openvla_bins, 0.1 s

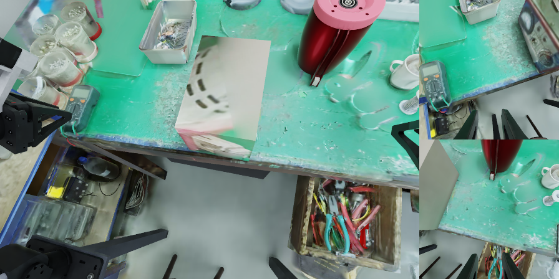R 278 -13 274, 3 -29 96, 99 -10 -7, 29. L -274 -47 361, 35 -24 90, 88 41 -24, 29. Camera 517, -10 -34 -93

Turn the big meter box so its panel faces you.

123 121 137 133 124 121 33 136 129 133 134 132 132 32
